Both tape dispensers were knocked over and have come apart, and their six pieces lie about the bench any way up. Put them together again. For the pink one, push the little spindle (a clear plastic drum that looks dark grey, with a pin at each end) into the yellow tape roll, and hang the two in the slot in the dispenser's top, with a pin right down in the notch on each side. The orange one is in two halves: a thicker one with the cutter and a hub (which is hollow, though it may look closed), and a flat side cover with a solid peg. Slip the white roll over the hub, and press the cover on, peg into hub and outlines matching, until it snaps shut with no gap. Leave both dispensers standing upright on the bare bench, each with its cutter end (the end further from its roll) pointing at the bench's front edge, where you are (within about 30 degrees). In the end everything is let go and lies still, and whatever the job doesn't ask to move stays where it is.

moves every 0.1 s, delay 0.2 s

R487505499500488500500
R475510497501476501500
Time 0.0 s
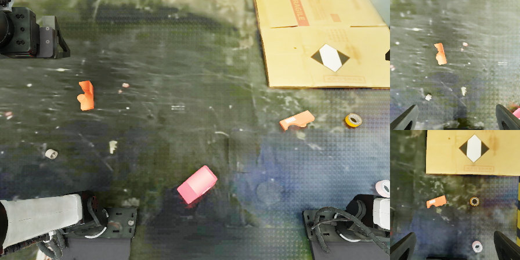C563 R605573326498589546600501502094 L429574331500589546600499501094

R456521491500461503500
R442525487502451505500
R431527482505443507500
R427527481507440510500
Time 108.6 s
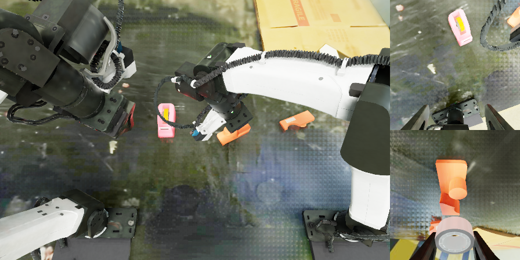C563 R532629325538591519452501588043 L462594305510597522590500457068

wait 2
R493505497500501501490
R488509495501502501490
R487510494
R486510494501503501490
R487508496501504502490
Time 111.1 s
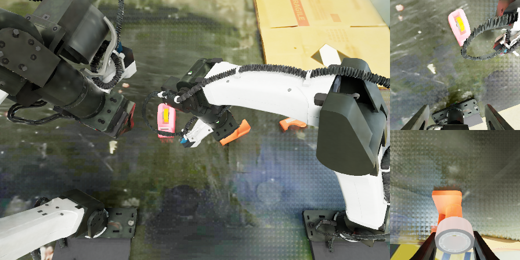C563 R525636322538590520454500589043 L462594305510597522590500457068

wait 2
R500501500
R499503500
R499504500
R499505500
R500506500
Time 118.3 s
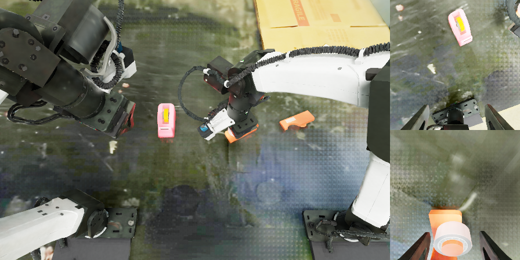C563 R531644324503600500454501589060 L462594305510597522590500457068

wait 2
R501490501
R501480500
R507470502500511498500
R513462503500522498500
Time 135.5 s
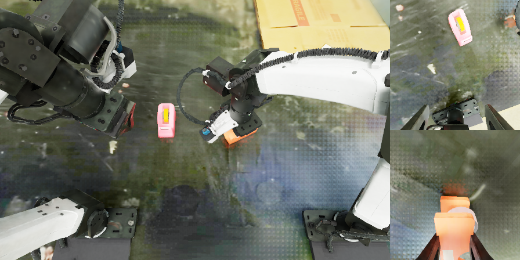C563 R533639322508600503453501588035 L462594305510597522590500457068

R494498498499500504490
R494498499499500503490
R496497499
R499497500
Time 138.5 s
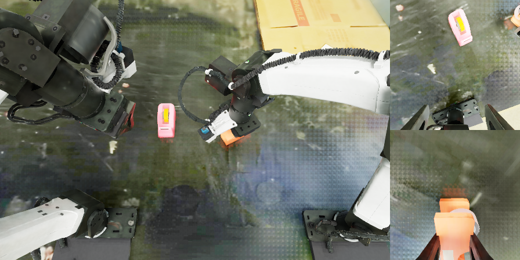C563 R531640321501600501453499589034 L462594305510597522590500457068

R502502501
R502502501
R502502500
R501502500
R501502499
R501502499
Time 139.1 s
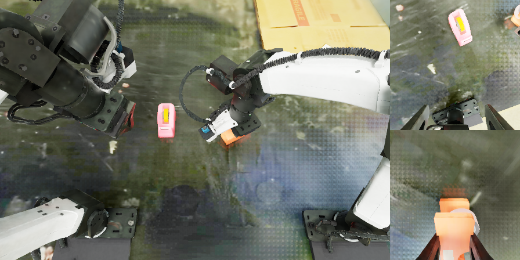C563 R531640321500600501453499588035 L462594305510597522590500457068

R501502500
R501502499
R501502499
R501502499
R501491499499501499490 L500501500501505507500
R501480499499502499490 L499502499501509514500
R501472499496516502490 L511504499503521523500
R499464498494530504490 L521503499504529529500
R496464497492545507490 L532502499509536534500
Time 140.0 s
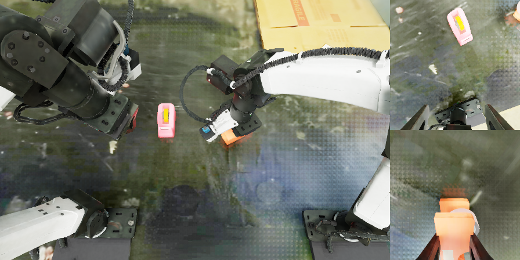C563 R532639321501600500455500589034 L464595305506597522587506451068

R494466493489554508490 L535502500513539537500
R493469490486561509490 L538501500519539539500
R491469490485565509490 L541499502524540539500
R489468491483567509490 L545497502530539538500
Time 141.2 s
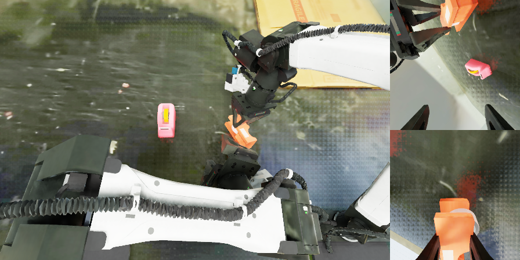C563 R533629321474594479590531531035 L517608294485546588454575453068

R489471488465562501490 L500495525511505508500
R490471489463560501490 L495496519508503508500
R490471490463557501490 L496494512507502506500
R491472491467550501490 L499490505506503503500
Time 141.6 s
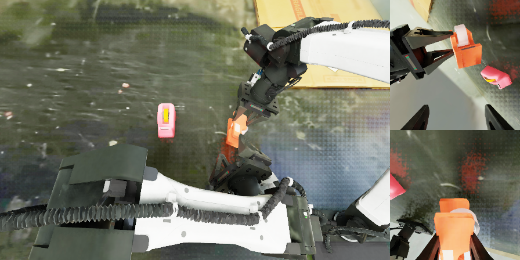C563 R533626320461588474589529465035 L523611298492535593444576467068

R491473492470543502490 L498489504506502502500
R491475494478532503490 L498490503505502503500
R491476495483523504490 L497490503505502503500
R490479496490514504490 L497491503504502503500
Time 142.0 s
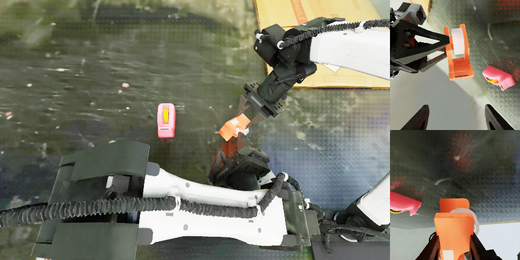C563 R533623319451582471562509422035 L523611299492533594443576468068

R490480496494508504490 L496493502503501502500
R491481496496505505490 L497494501
R491481496498503505490 L498496501
R491481496498502505490 L498498500
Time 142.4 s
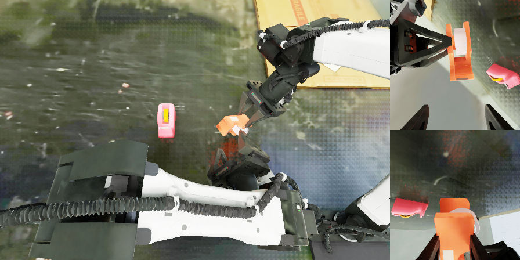C563 R533622319448580470550501414034 L523609300493530595441576472068

R492481496499502505490 L498499500
R493483496499501504490 L498500500
R494487497499501503490
R496492498
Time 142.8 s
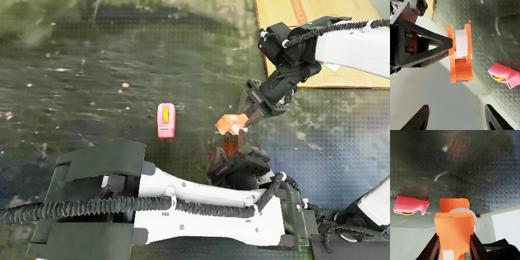C563 R532620318445578471548501412034 L523609300493529595441576473068

R498496500
R499498500
hold
hold
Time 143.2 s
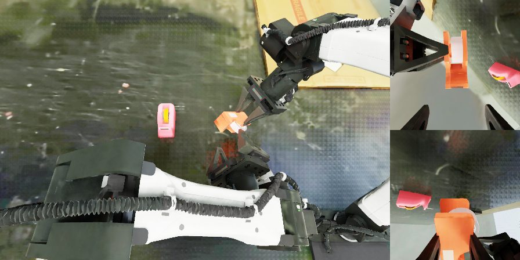C563 R531618318443577471547502412034 L522608300493529595440575473068

hold
hold
hold
hold
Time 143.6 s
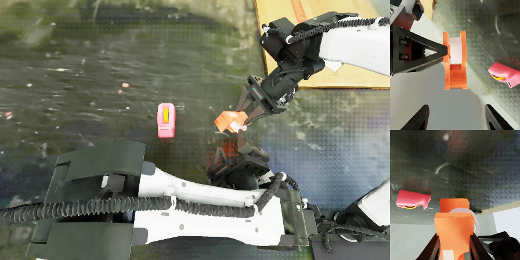C563 R531617318443577471547501412034 L522608300493529595440575473068

L503502506499501498500
L506504512499501497500
L506506518499501496500
L508507521500501496500
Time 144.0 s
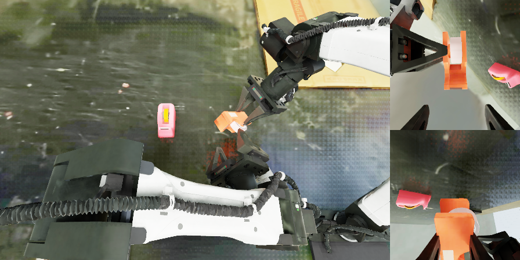C563 R531617318443577471547501412034 L522609301493529595441576472068

L508507519500502497500
L510506518500502497500
L511504516501502497500
L511504516501502497500
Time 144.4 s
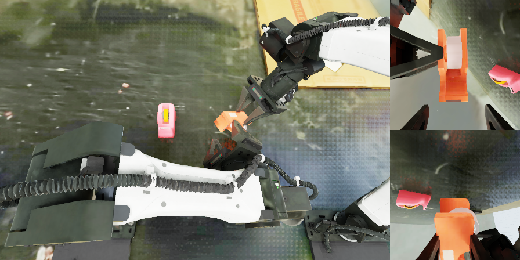C563 R531617318443577471547501412034 L520611307492531595443576470068

L510502511501502498500
L509501509501502498500
L509500508501502497500
L508501509501502498500
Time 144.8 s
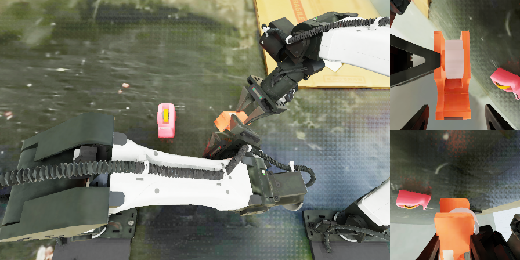C563 R531617318443577471547501412034 L520612312492531595443576470068

L508501508501502498500
L507501507
L506501507
L504501508501501498500
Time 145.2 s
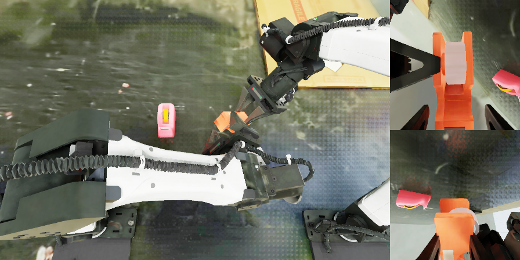C563 R531617318443577471547501412034 L520613314492530595442576471068

L506500506
L507500504501501497500
L508500502501501497500
L507500501501501497500
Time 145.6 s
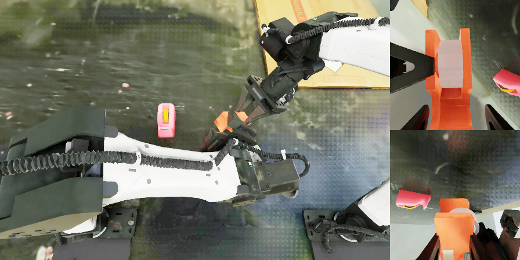C563 R531617318443577471547501412034 L519613315492530595441576471068

L507499501
L507499501
L506499501
L505500501
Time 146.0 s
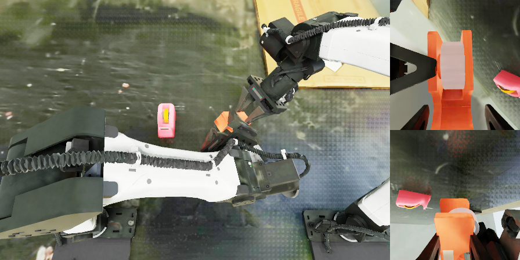C563 R531617318443577471547501412034 L520613316492530595442576471068

L503500501
hold
hold
hold
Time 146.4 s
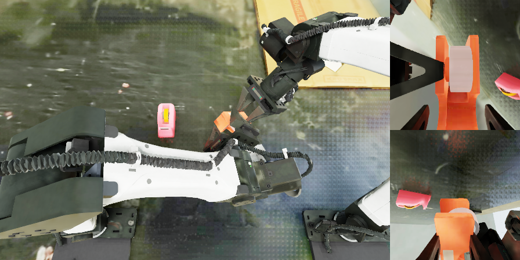C563 R531617318443577471547501412034 L521613316494530595443578472068

hold
hold
L499501500500500501460
L499501500500500501460
L499501500500500501460
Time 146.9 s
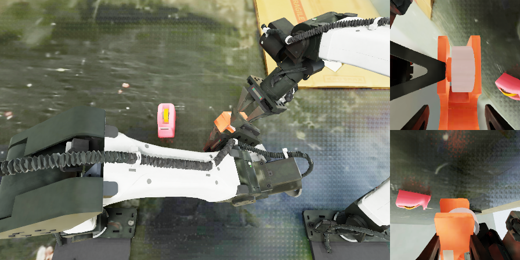C563 R531617318443577471547501412034 L521613316494530595444578472058

L500500500500500500464
L501500500500500500465
L501500500500500500465
hold
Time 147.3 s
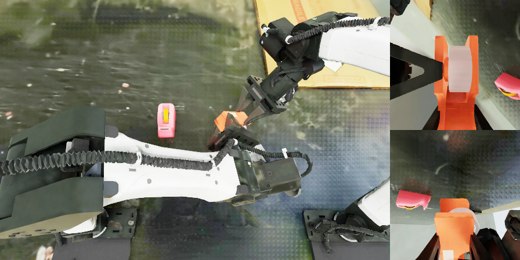C563 R531617318443577471547501412035 L521613316494530595443577472035

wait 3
R500500500500500500529
R500500500500500500529
R500500499500500500525
hold
hold
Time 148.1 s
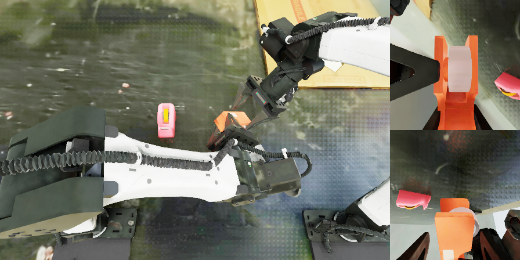C563 R531617318443577471547501412062 L521613316494530595443577472035

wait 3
R507492503
R514483506
R531476509511492499500 L502506500496496488490
R547473510522485497500 L504513499492493476490
R555480506529478494500 L505517500489490470490
R553481501533473492500 L503520500488489471490
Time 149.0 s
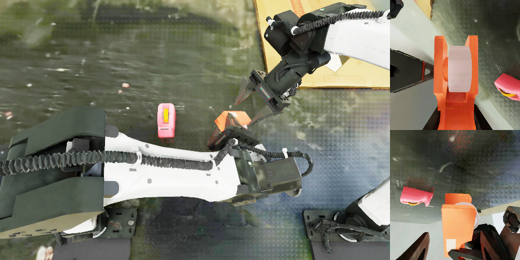C563 R534614321444578473550506413062 L522613316494530595447580471035

R549485498534470490500 L503520501488489472490
R549492497533470488500 L503520500488489473490
R561493497536467482500 L504523501485484466490
R572490500540463478500 L507526502482479458490
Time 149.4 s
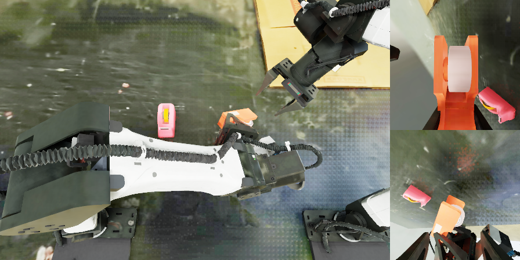C563 R548609323452587487568527432062 L523616317494539592474588461035

R579485502541461472500 L508529503480473453490
R581483504540460468500 L508530502479470451490
R575485503534464467500 L509531500479466451490
R569487502527470467500 L510531498479464452490
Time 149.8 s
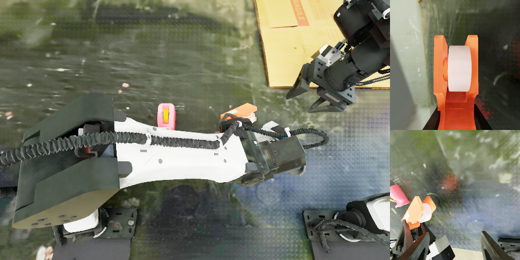C563 R567606322470595508590531469062 L525621320494553585518584449035

R553490503520478473500 L510531498478461453490
R539491504515484479500 L510530498478460454490
R525494505510490486500 L509529498478459458490
R516495506508495491500 L509528498479459461490
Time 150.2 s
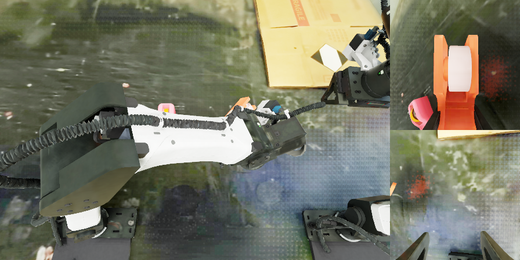C563 R585602320490596525600510500062 L527628323495569572569555453035

R511495506507498494500 L509525498481463467490
R509495506507499496500 L507523498483467472490
R508495505506500497500 L505518497486475479490
R507495505506500497500 L504514496488482485490
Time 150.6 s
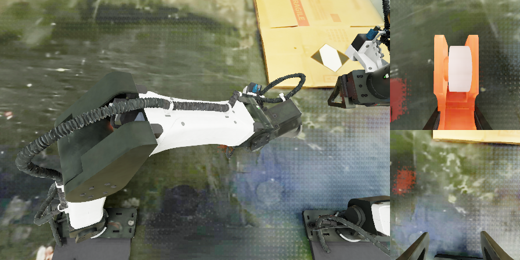C563 R588602320495596527600503507062 L529634326497580560596519480035

R506495504505501498500 L503510494491489491490
R504496504504500498500 L503508493493494494490
R502499503 L501507493494497497490
R501500501 L500507493494499498490
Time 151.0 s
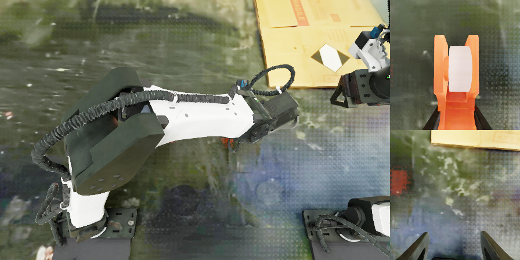C563 R590601321497595531600500508062 L529637327498584554600504497035

L500507494495499499490
L500506494495499499490
L500505495496499500490
L499504496497500500490
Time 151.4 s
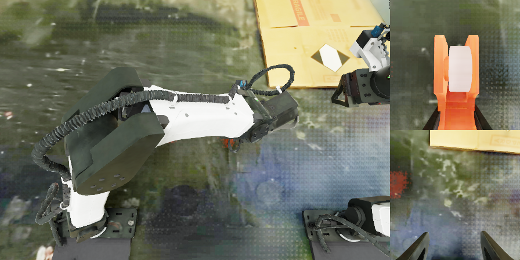C563 R590601322498595532600499508062 L530638326499585552600502498035

L500502498
hold
hold
hold
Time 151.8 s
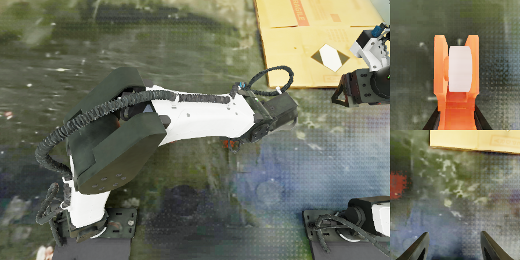C563 R590601322498595532600499508062 L530639325499587549600502498035

hold
L499505500
L500510500499500500490
L499514500
L499517500
L499516500498500500490
L500514499
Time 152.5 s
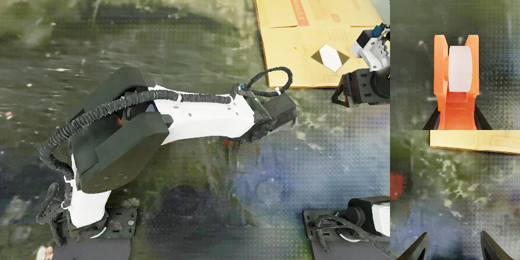C563 R590601322498595533600499508062 L529640325499587548600502499035

L500514499
L500515499
L500516499
L499514499499500500539
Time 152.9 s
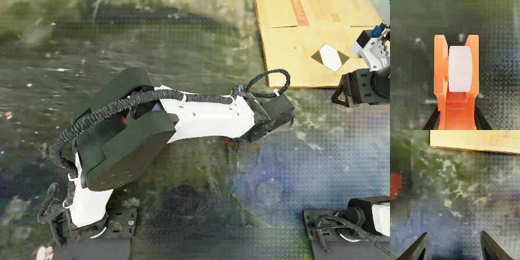C563 R590601322498595533600499508062 L529643325498588547600503499035

L499510499499500500539
L500507499500500499532
L500507499
L500507499
